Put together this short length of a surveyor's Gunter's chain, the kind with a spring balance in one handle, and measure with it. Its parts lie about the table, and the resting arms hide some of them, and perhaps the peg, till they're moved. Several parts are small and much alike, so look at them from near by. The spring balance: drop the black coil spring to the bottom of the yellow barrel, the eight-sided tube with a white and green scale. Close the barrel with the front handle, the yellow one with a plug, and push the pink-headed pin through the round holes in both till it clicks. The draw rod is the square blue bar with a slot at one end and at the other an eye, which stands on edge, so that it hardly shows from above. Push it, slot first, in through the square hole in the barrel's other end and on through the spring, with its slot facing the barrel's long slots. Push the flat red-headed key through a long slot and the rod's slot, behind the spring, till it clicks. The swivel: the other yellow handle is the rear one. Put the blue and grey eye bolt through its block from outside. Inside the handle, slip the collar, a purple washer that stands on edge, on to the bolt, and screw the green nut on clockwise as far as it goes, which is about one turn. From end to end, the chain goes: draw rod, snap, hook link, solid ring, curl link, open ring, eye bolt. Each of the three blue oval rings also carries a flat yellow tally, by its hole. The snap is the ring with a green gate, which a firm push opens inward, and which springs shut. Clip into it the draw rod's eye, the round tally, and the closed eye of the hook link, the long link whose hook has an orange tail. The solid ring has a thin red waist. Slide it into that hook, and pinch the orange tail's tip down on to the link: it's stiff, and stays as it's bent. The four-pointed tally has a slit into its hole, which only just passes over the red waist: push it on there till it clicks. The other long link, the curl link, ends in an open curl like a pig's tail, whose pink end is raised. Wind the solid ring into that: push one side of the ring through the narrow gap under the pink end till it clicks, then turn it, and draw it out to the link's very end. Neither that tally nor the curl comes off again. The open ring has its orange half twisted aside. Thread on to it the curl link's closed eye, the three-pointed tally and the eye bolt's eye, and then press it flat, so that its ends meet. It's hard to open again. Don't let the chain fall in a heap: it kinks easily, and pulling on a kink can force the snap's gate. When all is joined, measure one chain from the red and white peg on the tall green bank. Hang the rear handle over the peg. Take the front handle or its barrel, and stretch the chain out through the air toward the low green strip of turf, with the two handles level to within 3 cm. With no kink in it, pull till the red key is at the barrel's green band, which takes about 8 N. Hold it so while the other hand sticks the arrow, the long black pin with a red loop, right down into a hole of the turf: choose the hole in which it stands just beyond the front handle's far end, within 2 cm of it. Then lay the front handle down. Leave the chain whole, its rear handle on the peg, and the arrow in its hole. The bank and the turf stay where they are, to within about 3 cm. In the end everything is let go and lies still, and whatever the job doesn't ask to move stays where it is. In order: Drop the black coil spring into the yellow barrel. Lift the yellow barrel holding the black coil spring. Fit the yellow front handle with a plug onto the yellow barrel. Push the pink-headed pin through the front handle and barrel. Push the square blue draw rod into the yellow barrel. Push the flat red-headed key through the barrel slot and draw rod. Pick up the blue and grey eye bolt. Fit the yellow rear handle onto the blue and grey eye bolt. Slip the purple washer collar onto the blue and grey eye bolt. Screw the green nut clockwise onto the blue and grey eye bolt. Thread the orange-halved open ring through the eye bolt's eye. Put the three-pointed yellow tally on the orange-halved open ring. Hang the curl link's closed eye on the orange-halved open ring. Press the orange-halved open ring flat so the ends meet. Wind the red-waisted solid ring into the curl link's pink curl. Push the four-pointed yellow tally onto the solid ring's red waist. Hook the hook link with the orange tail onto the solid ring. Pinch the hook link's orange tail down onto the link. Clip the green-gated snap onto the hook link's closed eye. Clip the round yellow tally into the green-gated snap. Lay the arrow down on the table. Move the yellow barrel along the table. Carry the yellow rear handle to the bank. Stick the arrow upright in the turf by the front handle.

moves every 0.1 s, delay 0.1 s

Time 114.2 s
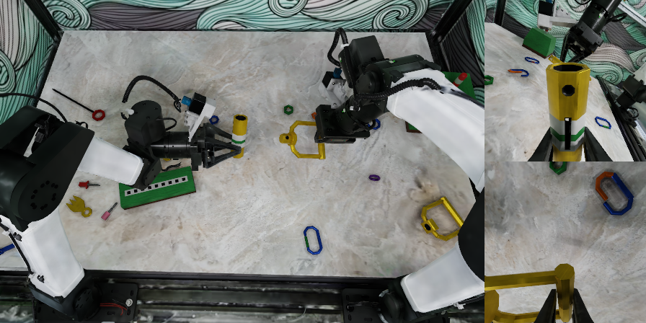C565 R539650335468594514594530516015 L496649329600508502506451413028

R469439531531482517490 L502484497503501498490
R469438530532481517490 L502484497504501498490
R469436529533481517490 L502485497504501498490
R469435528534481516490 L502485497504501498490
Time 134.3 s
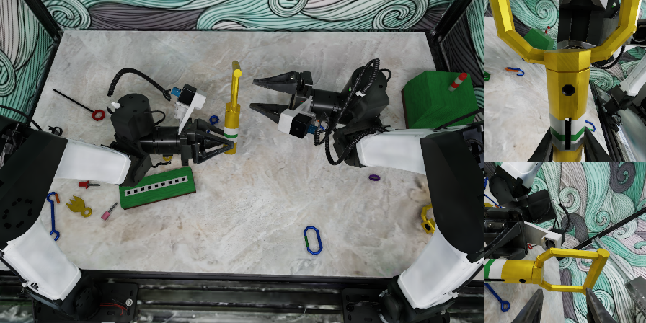C565 R505622340401495513511414550042 L490637330600506505507443418028

R511475491531502501500 L484474481477505499490
R510474490536502500500 L491477478472507500490
R510475490538502500500 L497474477472506499490
R510476491539502500500 L507477478471506500490
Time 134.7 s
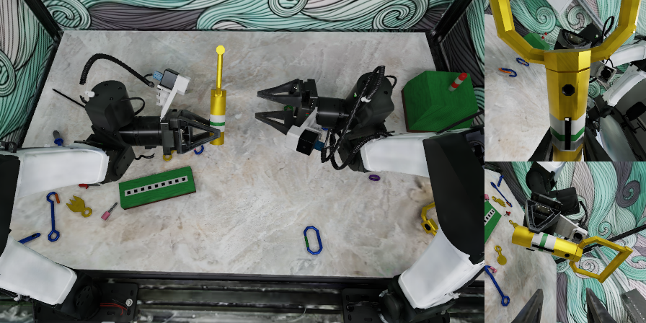C565 R506622335400496507506404528042 L487628326600505501505425435028

R510479491538502501500 L515478479471505500490
R510481492537503501500 L523480480472505500490
R510480493535503501500 L527479484475504499490
R509478496531504502500 L522480490481502499490
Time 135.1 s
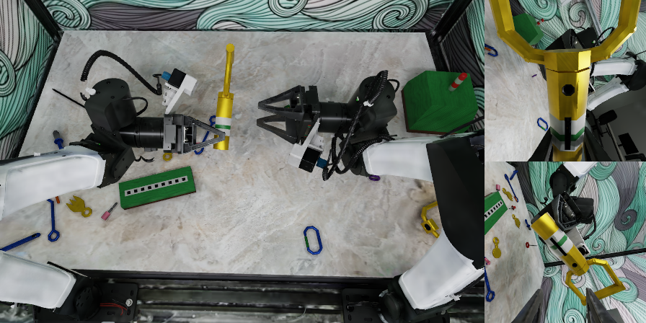C565 R506623330400497502503400504042 L493625320600506495504409459028

R509478496532503502500 L512483496489500499490
R509482495533503502500 L505485499496499499490
R504482497530503502500 L502485500
R501481499525504503500 L501485499503500498490
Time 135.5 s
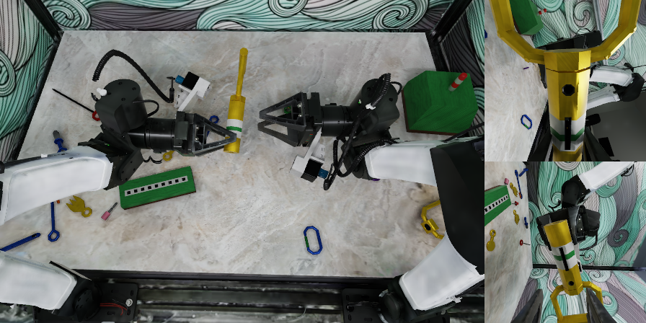C565 R507623327400497498503401484042 L495625320600507496505405469028

R498479502520505503500 L501485498505501498490
R497479503517505503500 L501485497505501498490
R494479502515505503500 L501485497506502498490
R494479503514505503500 L501485497506502498490
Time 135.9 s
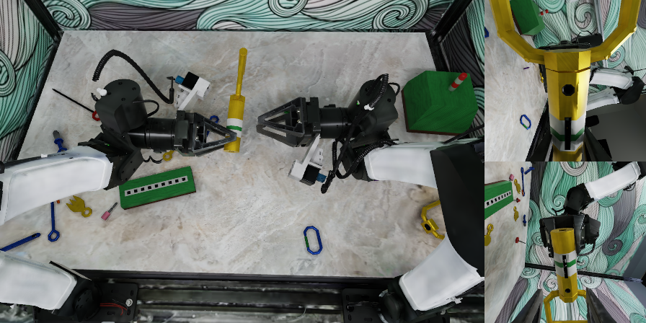C565 R505623326400498496503403476042 L495625320600507496505405470028

R495479505514506503500 L501485497506502498490
R498478508512507504500 L502485497506502498490
R501477509511507504500 L501485497506502498490
R502477510510507504500 L501486497506502498490
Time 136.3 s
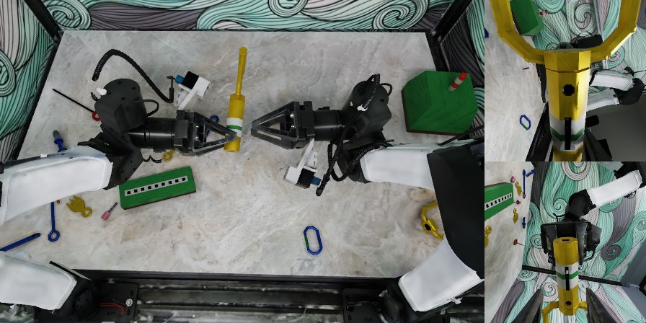C565 R503623325400498495503404473042 L495624320600506496505405469028

R503477510510507504500 L501489496505502499490
R503477510510507504500 L501490496505502499490
R503477510510507504500 L501490496505502499490
R503477510511507504500 L501490497505502499490
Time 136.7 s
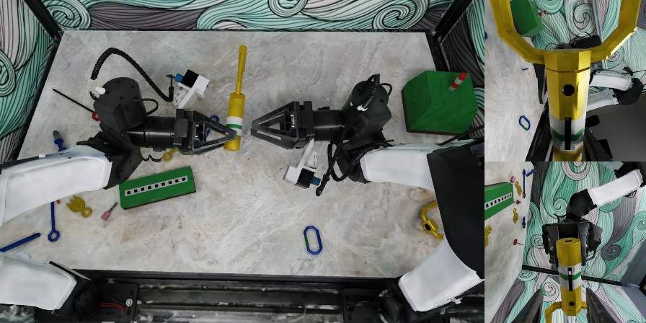C565 R503623325400498495503404473042 L495623320600506496505405469028

R503477510510507504500 L501490497505502499490
R503478509510506504500 L501490497505502499490
R502480508509506503500 L501490496505502499490
R502481508508505503500 L501491496505502498490
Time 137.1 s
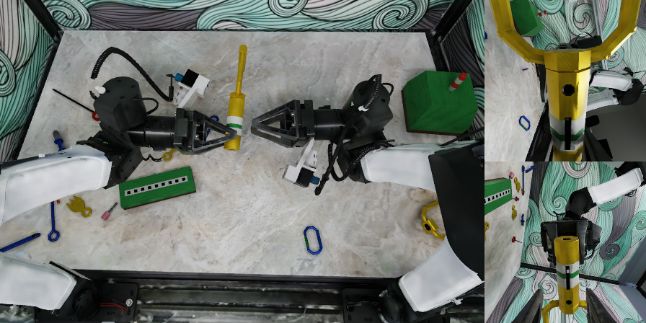C565 R503622325400498497503404471042 L495623320600506496505405469028

R503482508508505503500 L501490496505502498490
R502483508507505503500 L501490496505502498490
R502483508507505503500 L501491496505502499490
R502483508507505503500 L501491496505502499490
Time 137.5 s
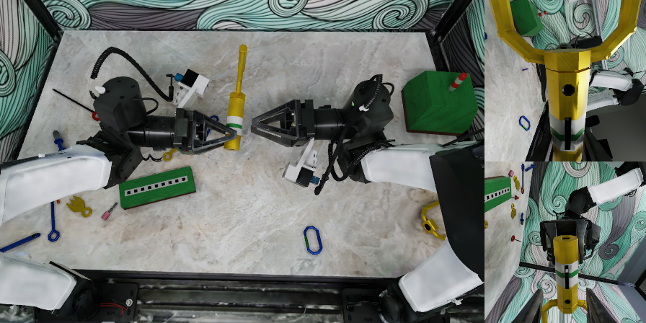C565 R503622325400497497503405470042 L495623320600506496505405469028

R502483507507505503500 L501491496505502499490
R502483507507505503500 L501491496505502499490
R502484506506504502500 L501491496505502498490
R502486506506503502500 L501491497504501498490
R502487506505503502500 L501494497503501499490
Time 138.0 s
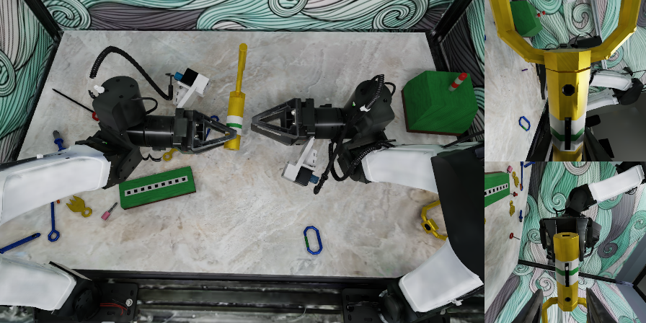C565 R503621326400497498503405468042 L495622320600506496504406467028

R502488506505503502500 L501495498
R502488506505503502500 L501495498
R502488506505503502500 L501496498
R502488506505503502500 L501497499
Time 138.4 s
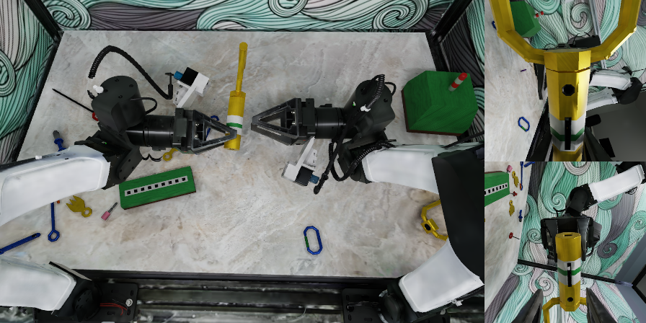C565 R503620326400497499504405468042 L495622320600506496504406466028

R502488506505503502500 L500497499
R502489505504503502500 L500497499
R501490503503502501500 L500497499
R501494501 L500497499
R501497501 L500497499
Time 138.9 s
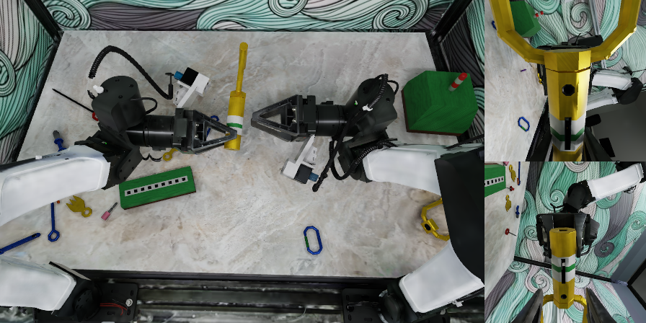C565 R503618326400495500504407465042 L495622320600506496504406466028

L500497499
R500500502
R500500502
hold
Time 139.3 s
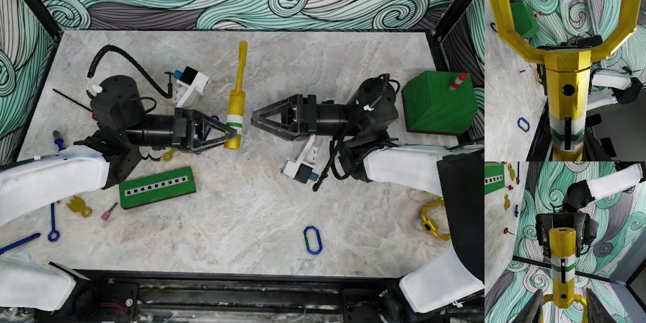C565 R503618326400495500504407464042 L495621320600505496503407465028

hold
hold
R495499502
R489497503501501500500
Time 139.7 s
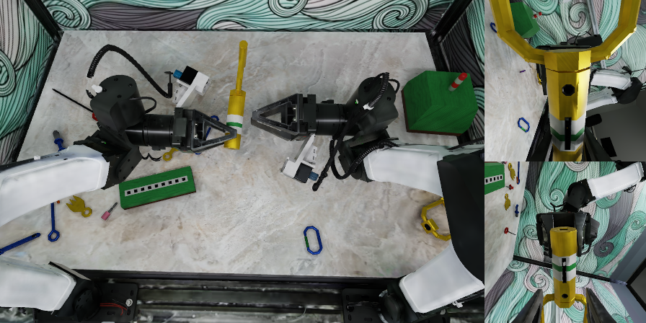C565 R503618327400496500504407465042 L495621320600505495503407465028

R490497503
R487499501
R487501499
R486501499
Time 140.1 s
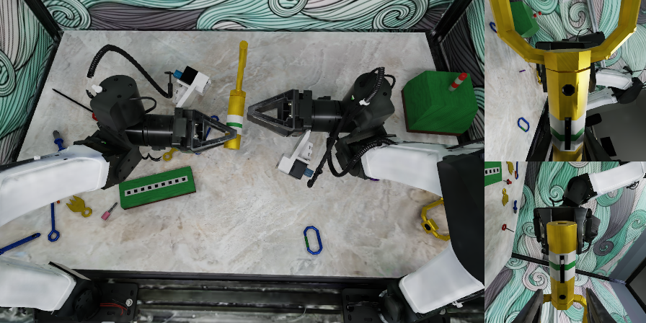C565 R501616328400495502504407463042 L495621320600505495503407465028

R490502499
R491503500
R491503500
R489503499
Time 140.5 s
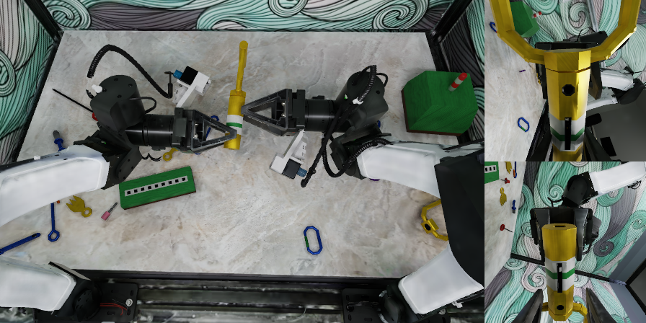C565 R498616328400495502503407463042 L495621320600505495503406465028

R488504499
R490505500
R492505499
R495505500
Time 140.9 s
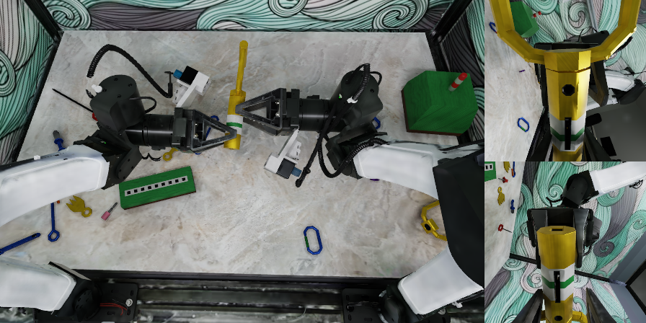C565 R496615328400495503503407463042 L495621320600505495503407464028

R496506499
R496506499
R496506499
R496506499
R496506499
R496506499
R497506499
R498506500
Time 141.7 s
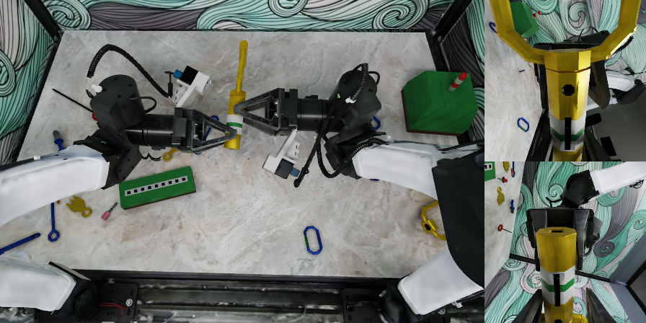C565 R495616328400496502503407463042 L495621320600505495503407464028

R499505501
R500503501
R500502500
R500503500
R500503500
R500503500
R500503500
R500503500
R500502500
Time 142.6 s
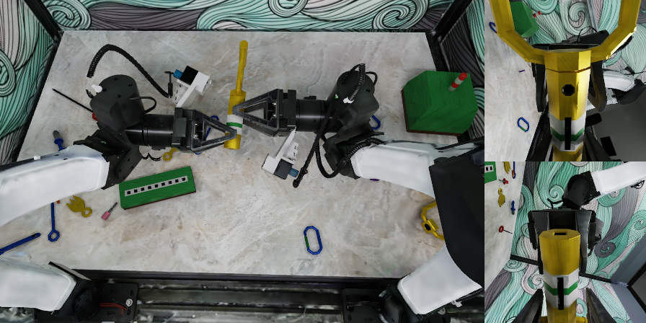C565 R495616328400496502503407464042 L495621320600505495503407464028

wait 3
R499500498
R498500497500499500500
R498501497
R499501497
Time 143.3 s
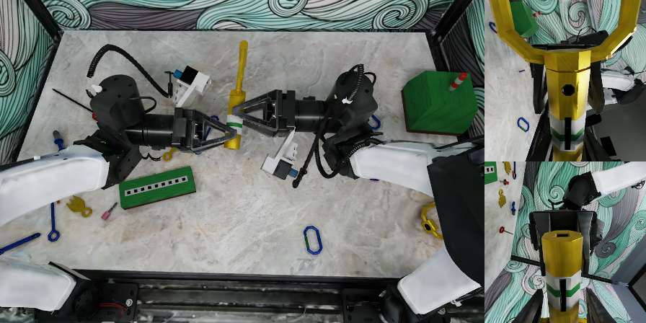C565 R494616327400496501503407464042 L495621320600505495503407464028

R500501498
R500501499
R500501499500499500460
R500501499500499500460
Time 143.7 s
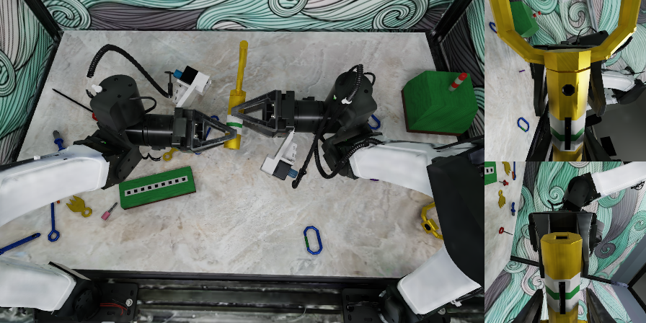C565 R494617328400496501503407464029 L495620319600505495503407464028

R500500498500499500473
R500500498500499500473
R500500498500499500473
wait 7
L500501500500500500514
L500501500500500500514
L500501500500500500513
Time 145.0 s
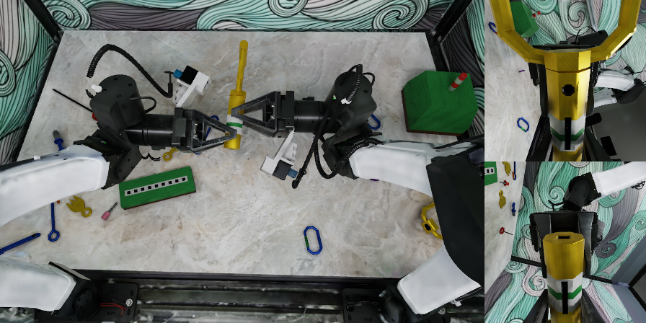C565 R494617327400496500504407465029 L495620319600505495503407464040

hold
R501498501 L500502500
R501498501 L500502500
R500498501 L490502501
R500498501 L479502502
R501498501 L466501504503494503500
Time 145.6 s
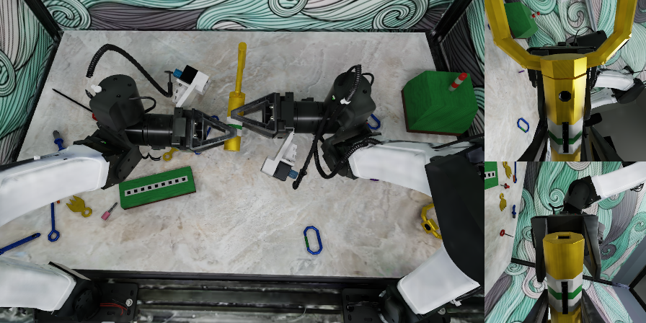C565 R494617327400496500504407465029 L494620320600505495503407463041

R501498501 L456500503506488505500
R500498501 L467502498505491504500
R500498501 L471506498506489507500
R501498501 L472513502505486509500
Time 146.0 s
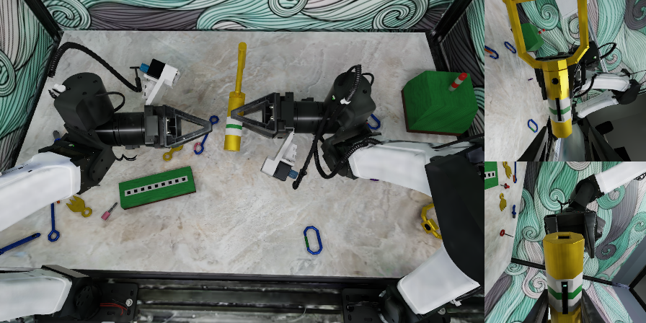C565 R494617327400496500504407465029 L484616321600506506508411455041

R501498501 L464516503506482513500
R500498501 L460515503508480514500
R500498501 L460519501508481517500
R501498501 L459525500506481519500
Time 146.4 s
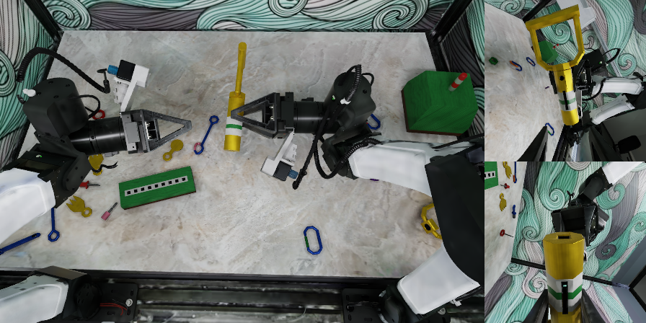C565 R494617327400496500504407465029 L471616322594515529529421446041

R501498501 L458530497504482521500
R500498501 L457533495503482522500
R500498501 L457536491501484524500
R501498501 L457538489500485525500
